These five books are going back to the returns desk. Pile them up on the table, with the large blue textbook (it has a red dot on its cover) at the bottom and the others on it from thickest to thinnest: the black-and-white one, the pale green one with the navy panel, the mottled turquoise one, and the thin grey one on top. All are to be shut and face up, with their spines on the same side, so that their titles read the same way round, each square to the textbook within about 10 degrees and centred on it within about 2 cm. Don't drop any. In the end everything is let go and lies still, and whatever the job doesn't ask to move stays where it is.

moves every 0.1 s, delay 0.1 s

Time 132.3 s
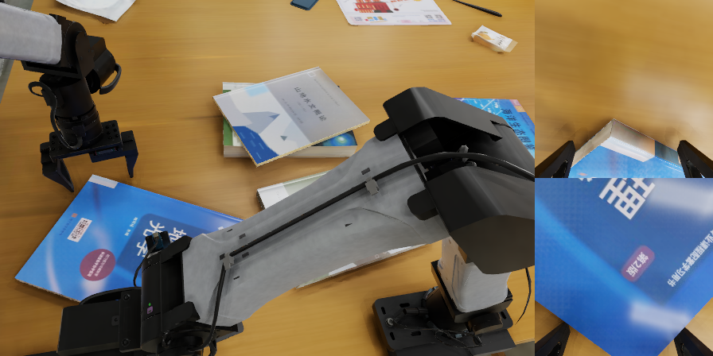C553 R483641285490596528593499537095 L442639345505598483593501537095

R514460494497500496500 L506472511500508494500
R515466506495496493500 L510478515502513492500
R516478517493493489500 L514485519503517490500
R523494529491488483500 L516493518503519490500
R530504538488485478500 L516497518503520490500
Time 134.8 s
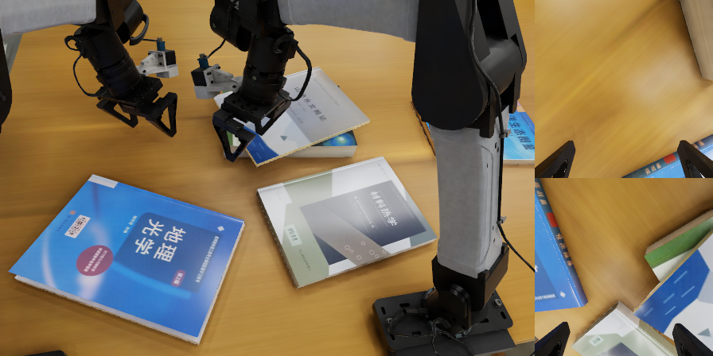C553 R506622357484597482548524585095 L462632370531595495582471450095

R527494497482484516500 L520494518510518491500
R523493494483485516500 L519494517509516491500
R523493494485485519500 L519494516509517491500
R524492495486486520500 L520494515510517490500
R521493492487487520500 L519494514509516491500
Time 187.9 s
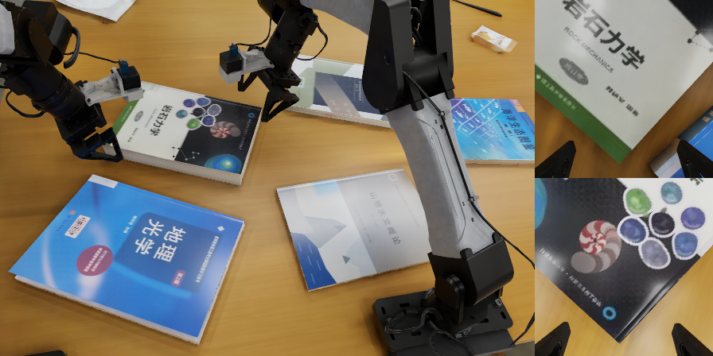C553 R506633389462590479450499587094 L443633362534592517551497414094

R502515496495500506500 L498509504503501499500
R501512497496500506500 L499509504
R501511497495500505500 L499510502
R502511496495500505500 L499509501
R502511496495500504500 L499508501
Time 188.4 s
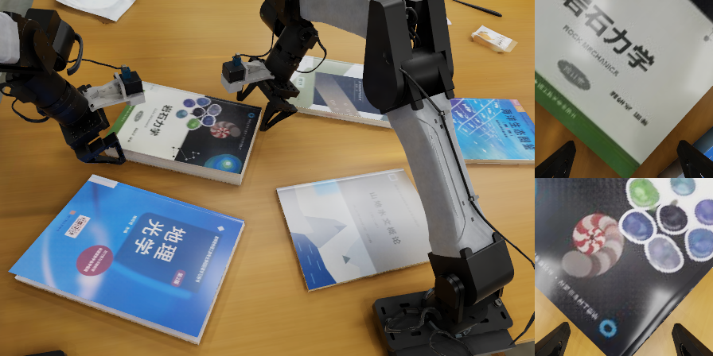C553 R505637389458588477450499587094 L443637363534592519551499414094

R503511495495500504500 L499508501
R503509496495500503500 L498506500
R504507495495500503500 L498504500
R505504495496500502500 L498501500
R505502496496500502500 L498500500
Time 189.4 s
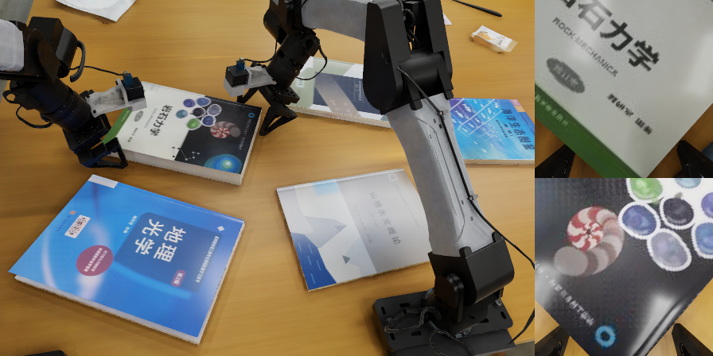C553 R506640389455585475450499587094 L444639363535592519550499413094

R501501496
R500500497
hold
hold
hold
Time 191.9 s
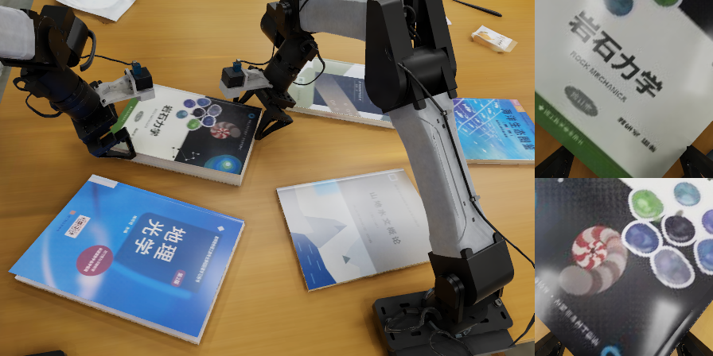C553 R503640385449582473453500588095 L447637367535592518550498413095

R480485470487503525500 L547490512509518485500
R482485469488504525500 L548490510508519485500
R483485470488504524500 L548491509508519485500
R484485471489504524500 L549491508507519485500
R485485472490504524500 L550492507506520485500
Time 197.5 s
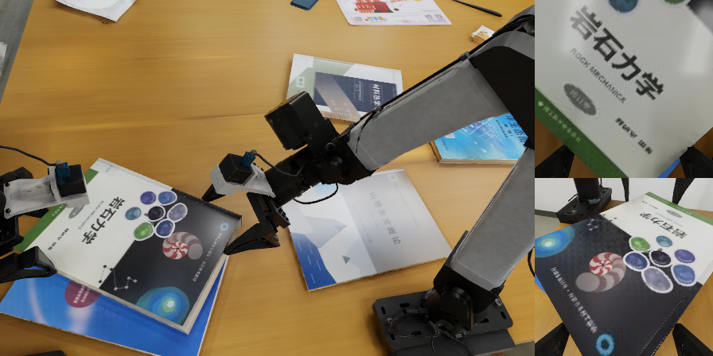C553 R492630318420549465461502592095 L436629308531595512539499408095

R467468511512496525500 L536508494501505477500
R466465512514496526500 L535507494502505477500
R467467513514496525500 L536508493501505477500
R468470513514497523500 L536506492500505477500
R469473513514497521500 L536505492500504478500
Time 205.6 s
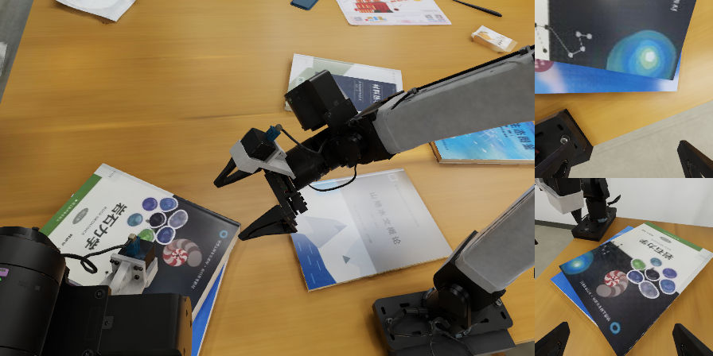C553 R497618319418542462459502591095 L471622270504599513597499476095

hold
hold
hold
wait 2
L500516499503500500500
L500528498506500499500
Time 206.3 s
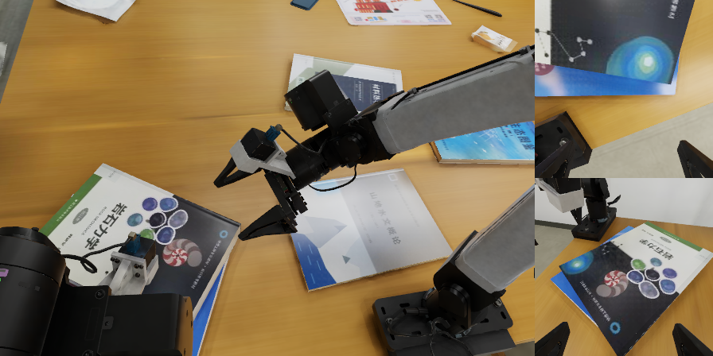C553 R497618319418542462459502591095 L471622270505599514597498476095

L499532498507499499500
L500530500505498499500
L504525503503497497500
L504523503502498498500
L502521502
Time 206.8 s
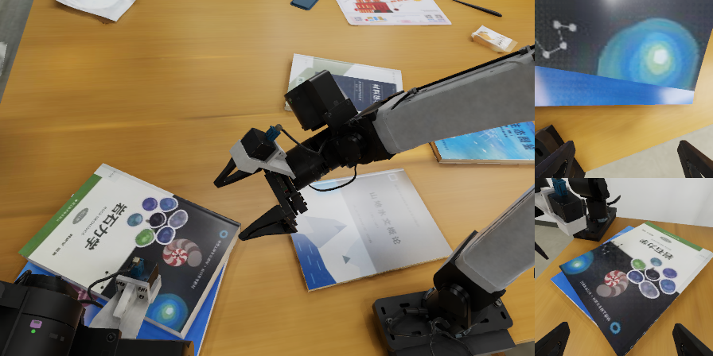C553 R497618319418542462459503591095 L471633270504598520597501476095

L501518501
L500514501
L499512502
L499511503
L498511505
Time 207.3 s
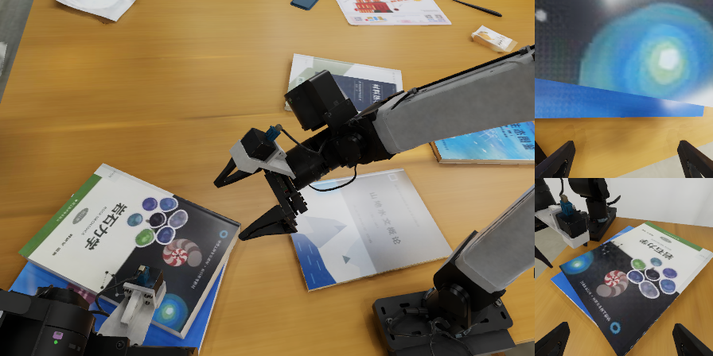C553 R497618319418542462459503591095 L472638270506598520597499477095

L497512505
L496510506
L496508504
L495506503
L495505502
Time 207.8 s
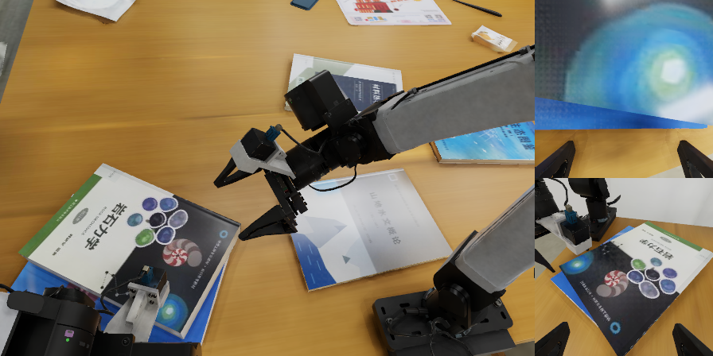C553 R497618319418542462459503591095 L473640271507598520597498477095

L493505502
L493504502
L492504502
L494503501
L496502501
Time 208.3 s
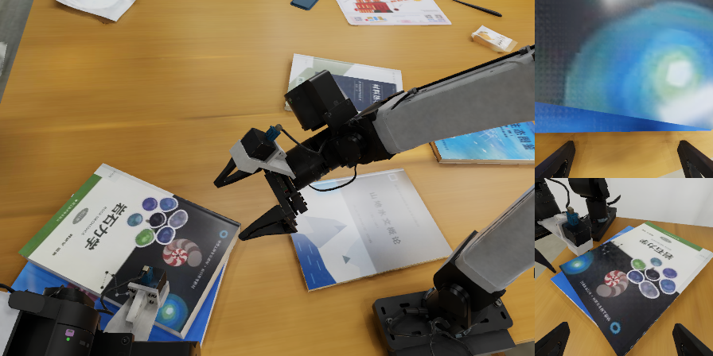C553 R497618319418542462459503591095 L472641271506598520597499477095

L498501500
hold
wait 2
L501500506
L502500511
L503500511
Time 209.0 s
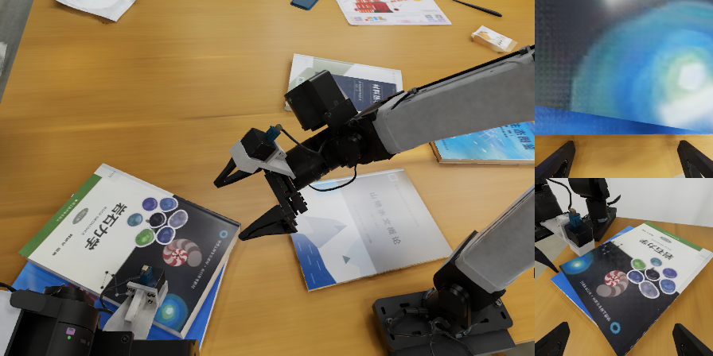C553 R497618319418542462459503591095 L471641273504598521597501478095

L505499507
L514495516505502496500
L521491528510501493500
L526488536514502492500
L529487547516501492500
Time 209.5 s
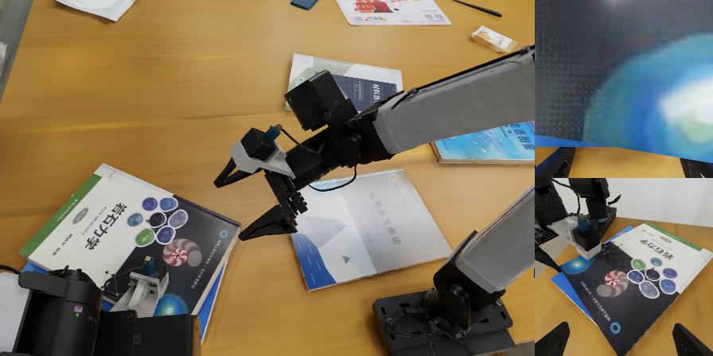C553 R497618319418542462459503591095 L471642275503598518597501477095

L533486556516501491500
L532487554515501491500
L530487548514502492500
L526488535513503493500
L524488527511503493500
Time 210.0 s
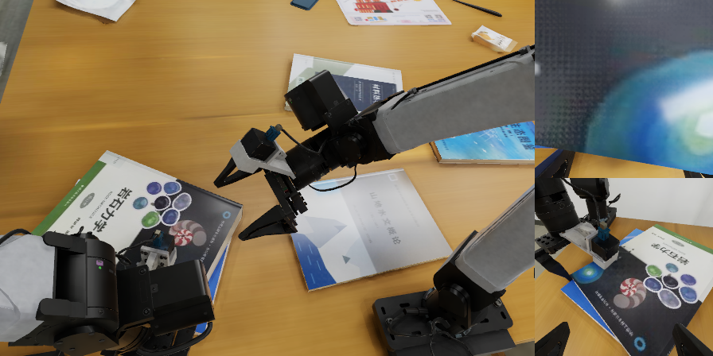C553 R497618319418542462459503591095 L473642284502598519598502479095

L518491516508502494500
L514493509506502495500
L511495503504501496500
L508496499502501497500
L508496500502500497500
L507495499502500497500
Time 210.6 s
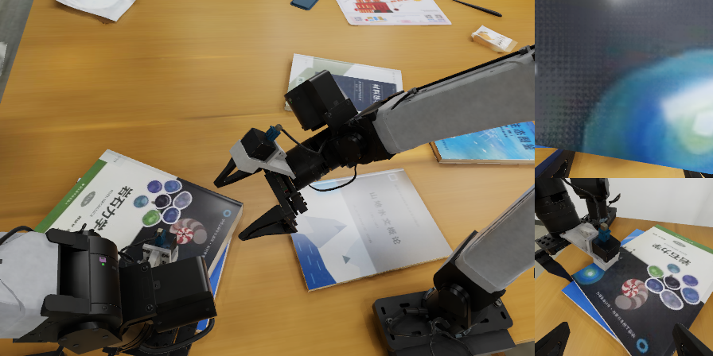C553 R497618319418542462459503591095 L473642284502598519598502478095

L507493497502500496500
L507486496501499496500
L506479497501499496500
L506480498501499497500
L508484499501499497500
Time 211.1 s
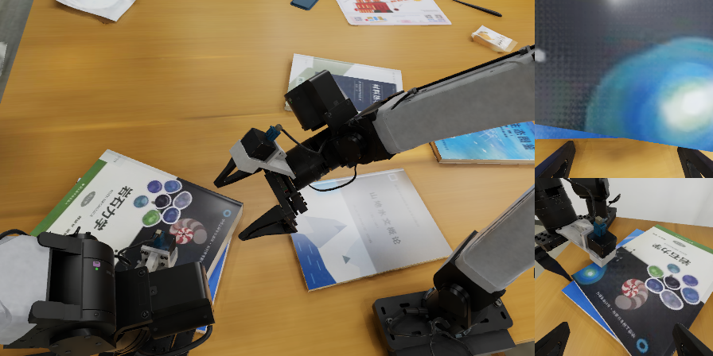C553 R497618319418542462459503591095 L473639283503598520598502478095

L507490499
L506492500500499497500
L507492500500499497500
L508492500500499496500
L508493500500499496500
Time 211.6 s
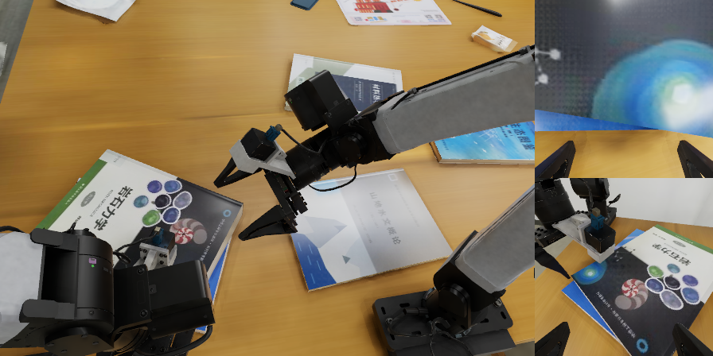C553 R497618319418542462459503591095 L473638283502598520598502478095

L506495500500499497500
L504498499
L502500499
hold
hold
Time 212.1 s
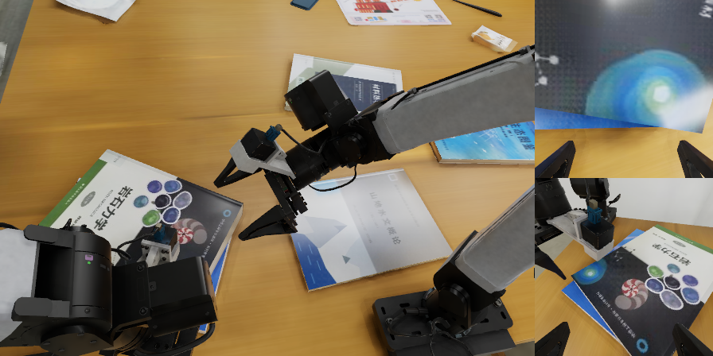C553 R497618319418542462459503591095 L475636283505598521598500479095

hold
R499502502501500497500 L500488499
R497504505502501495500 L500476500
R495506509504501491500 L500466500
R494509512507502488500 L497464500
R496512512508502486500 L488477507498505504500
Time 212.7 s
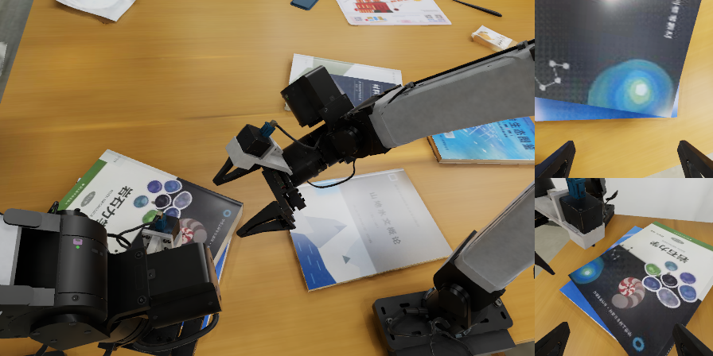C553 R496618322420547464461504592095 L478627284508597522598496479095

R498514509509501484500 L480489514496509507500
R501515508509501483500 L473495524494515509500
R502515508509500483500 L471495528493521508500
R503512506507500487500 L480494521494520505500
R504512506507499487500 L480495519494524502500
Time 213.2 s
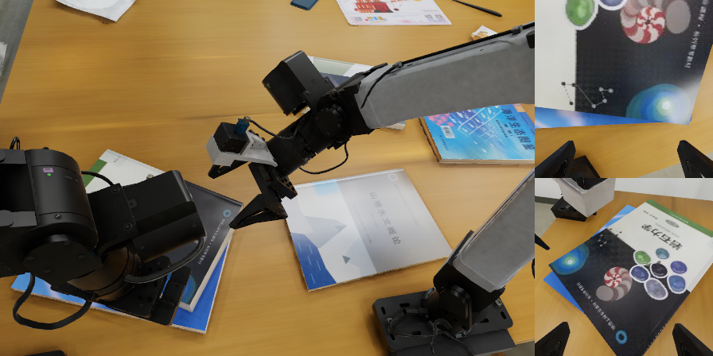C553 R494621326428562469462502593095 L468623294502599516596503472095

R505512505507499486500 L478496520494527501500
R503509504506499488500 L481497518495522500500
R504508505507498488500 L479497518496525499500
R506508505507498487500 L477497518496527497500
R506508504507498489500 L480497516497523497500
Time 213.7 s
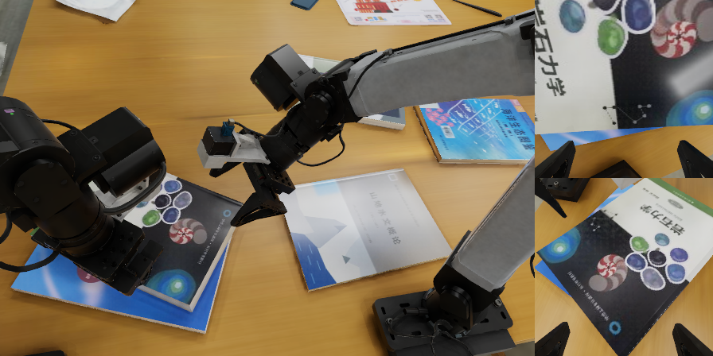C553 R495623328437572472462502592095 L459623302503600509588502452095

R506507503507497488500 L477497515499525496500
R508507503507497487500 L476496515499528494500
R506506504507497489500 L479497513500523494500
R508505504507497488500 L476497512501525494500
R509505503507497487500 L477497510503527493500
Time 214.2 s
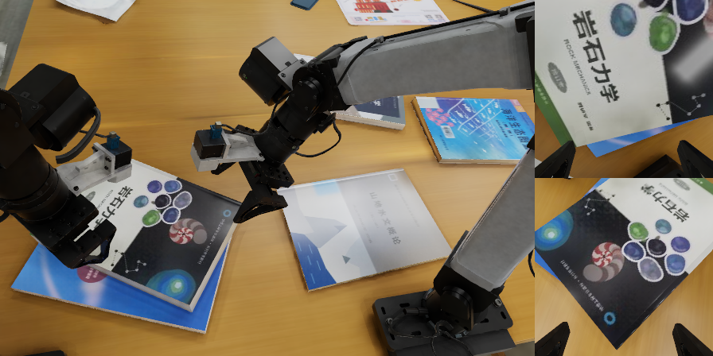C553 R496624329445580475460501592095 L447622308507600506575499434095

R508504503506497488500 L479497509503522494500
R508504502506496489500 L482497507504522494500
R509504502506496490500 L485498505504522494500
R509504501505496490500 L485498504505519494500
R508503501505497491500 L487498504505517494500
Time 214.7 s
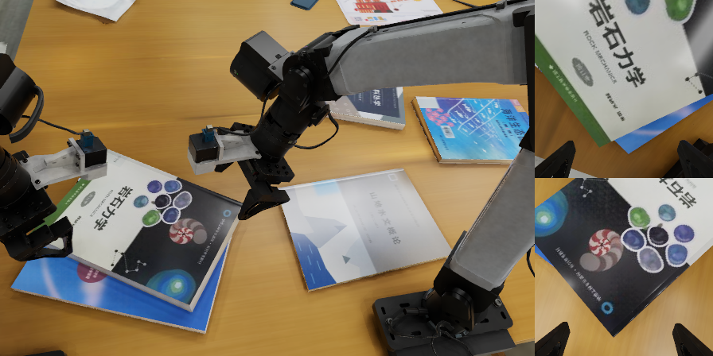C553 R498624331455586478457500590095 L436622311512599507562498422095

R506503501505497492500 L493498503504515495500
R506503501504497493500 L496501502503512495500
R505503501503497494500 L498503501503510495500
R504502501503498495500 L498505501503508496500
R504502501503498495500 L498507501503507496500
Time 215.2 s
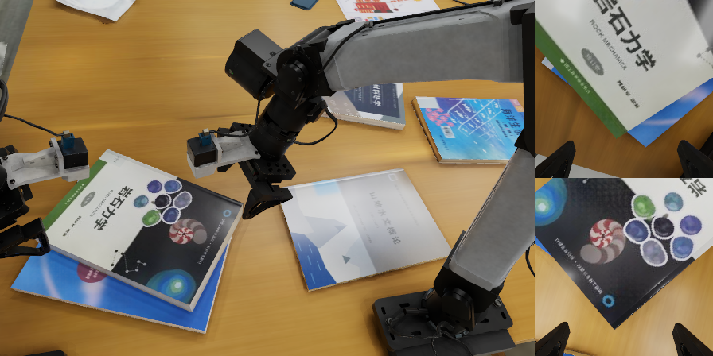C553 R499624331460589480456501590095 L431622312515598509553500415095

R504501501504498495500 L498509500502507496500
R503501501503497496500 L499509499502506496500
R503501500503498497500 L501508499501505496500
R502502500502498498500 L503506499501504496500
R502502500 L504505499500502496500
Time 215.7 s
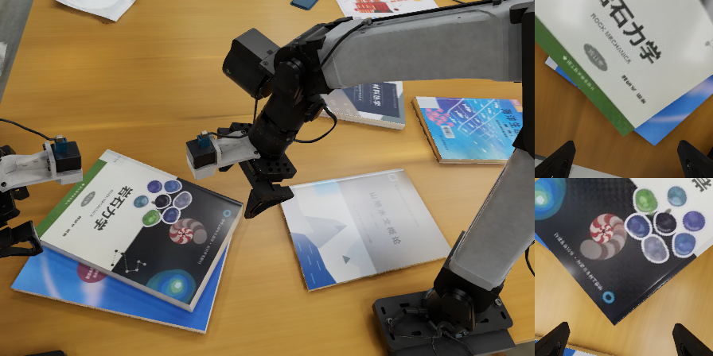C553 R500624331462591481455500589095 L430623313516598511548502412095

R502501499 L504506498500502496500
L504506498499501496500
L503505498499501497500
L503503499
L502501499
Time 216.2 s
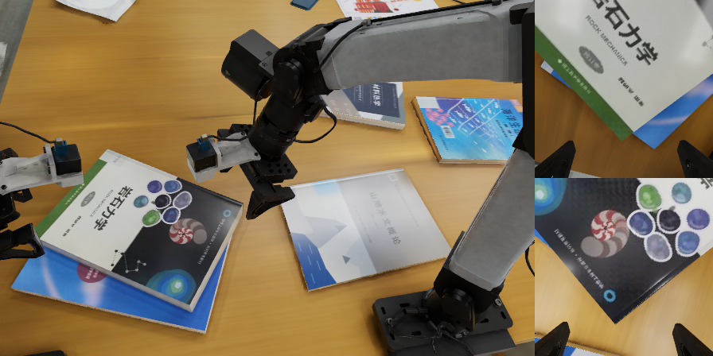C553 R500624331464591482454500589095 L430624312519598510547500412095

hold
hold
hold
hold
R499509500 L498510499
R499517500 L497517499
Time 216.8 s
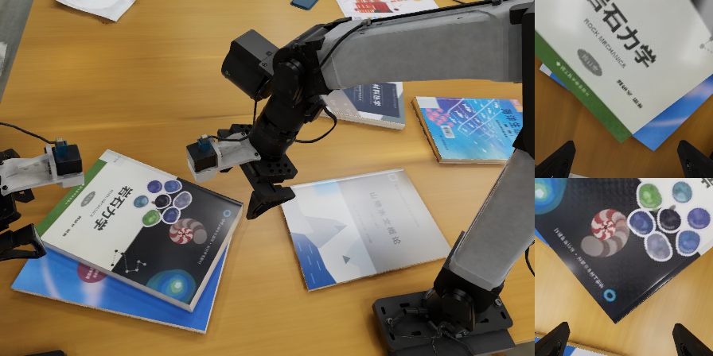C553 R500624331464591482454500589095 L431624312519598510547500412095

R499519499 L497518499
R499522498 L500515503
R497519498 L502512507503500500500
R495517498 L503511507
R496516498 L503510506
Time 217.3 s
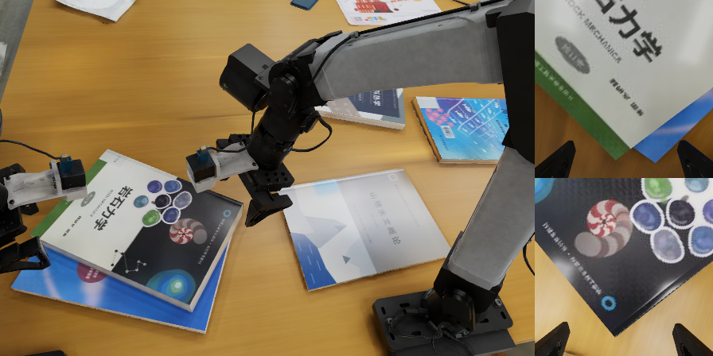C553 R500630331465592481453500588095 L430631311519598509547498412095

R497515498 L504508507
R498514499 L505508506
R498514499 L505508505
R498514499 L504508504
R500512498 L503505504
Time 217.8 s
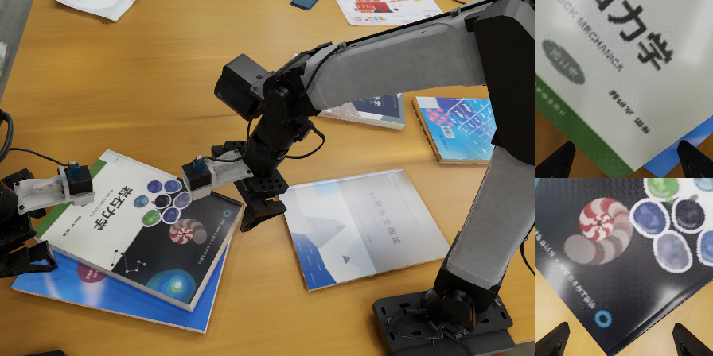C553 R498634330464591481452499588095 L431635312520598510547499412095

R501509499 L502502504
R502507499 L502500503
R502506499 L502500502
R502506499 L502500501
R503506498 L502500501
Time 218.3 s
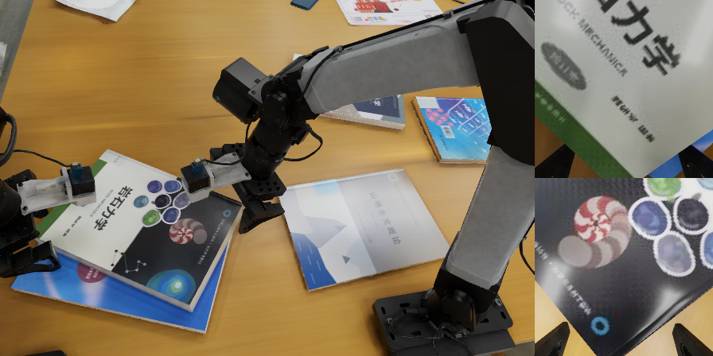C553 R498634330464591482452499588095 L432635313520598510547500412095

R502505499
R502504499
hold
hold
hold
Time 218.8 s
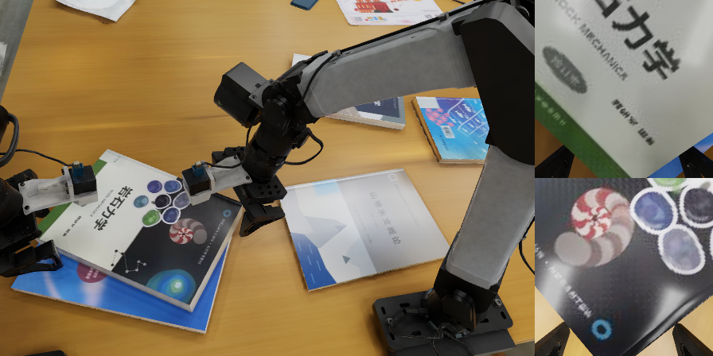C553 R498636330464591481454500589095 L432635313520597511548500412095

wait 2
R493497497 L507498503
R486496495 L514496506
R472490495501499505500 L523494510501501497500
R460483499502499510500 L526492514503500494500
R465483504502499511500 L524491514504501492500
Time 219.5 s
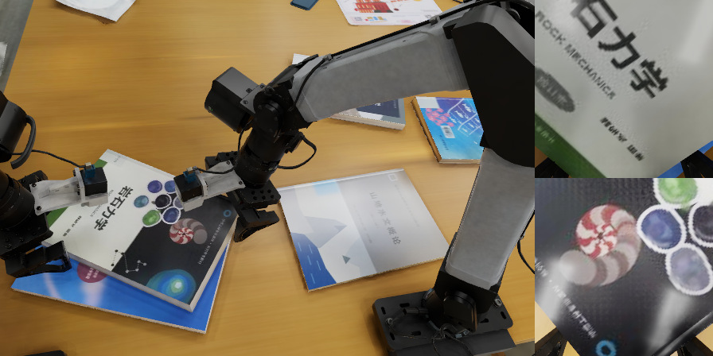C553 R495636328465592481454500589095 L435636313518598508549499413095

R461477504502496517500 L525491501501502489500
R456472504501493522500 L525491491499503487500
R453470505501492524500 L525492487498504487500
R451470503500489525500 L524492483498501488500
R449471501500486525500 L522493478498499489500
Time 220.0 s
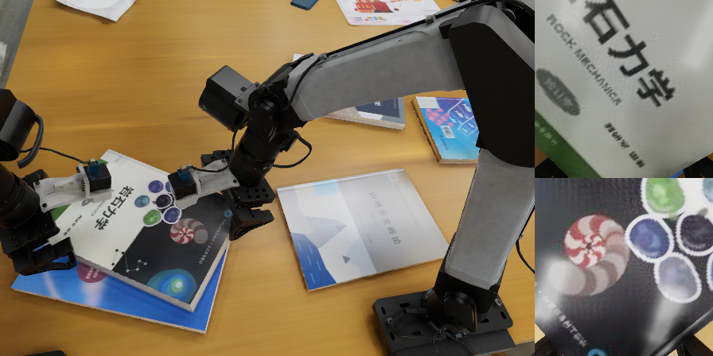C553 R494636328465592481453500588095 L436635313517598510554499416095

R449471500500485525500 L521494476497499490500
R448471499500485525500 L520494476496500491500
R448471498500486524500 L519495477495500492500
R447471498500486524500 L518496478495500493500
R447471497500486524500 L518497478495500493500
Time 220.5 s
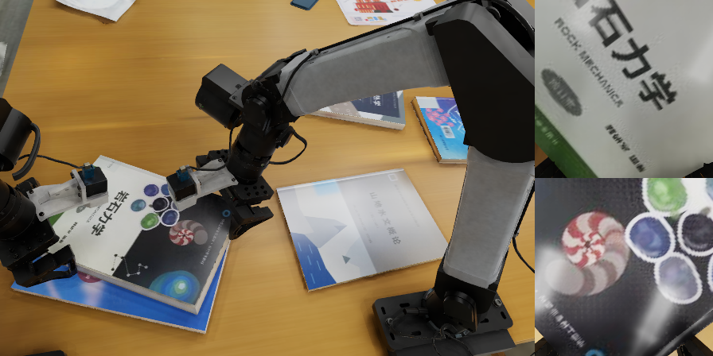C553 R493636328467591476446502584095 L437634308515598512561500421095

R447471497500487525500 L517497481495501493500
R447472495500487524500 L517497483495501494500
R447472494499487524500 L516496485496500495500
R448472494499488524500 L516496487497501494500
R448472494499490524500 L517496490498502493500
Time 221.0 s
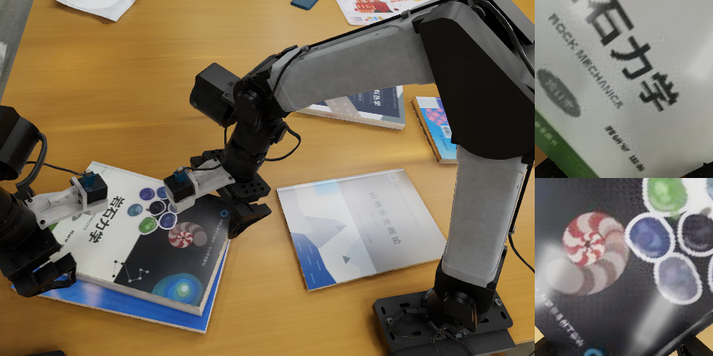C553 R492636328469591473441503580095 L437634305510599509565500424095

R449472494499491524500 L517496493498504492500
R450472495499492524500 L517497494499505491500
R450472495499492524500 L517496495499505491500
R450472495499492524500 L517496496499505491500
R450472495499492524500 L517496496499505491500
R450472495499492524500 L517496496499505491500
R447468493499492526500 L521492507504506489500
R444465491498491528500 L525489515508506487500
R443463490498491529500 L526487520510506486500
R439462489498489530500 L524488512508505487500
R439463490498489529500 L523488512508505487500
R439463490498489529500 L523488512508505487500
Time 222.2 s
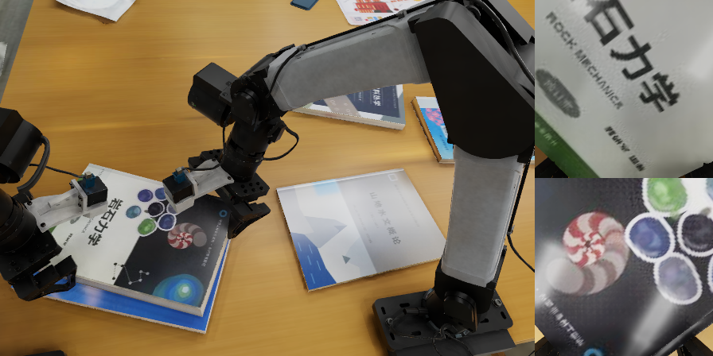C553 R492636328469591473439503579095 L437634304510599509567500425095

R436461489498488530500 L522490508507504487500
R437462489498489530500 L522490509507504487500
R437462489498489530500 L522490510507505487500
R438462490498490530500 L523490512507506487500
R438462490498490530500 L523490512507506487500
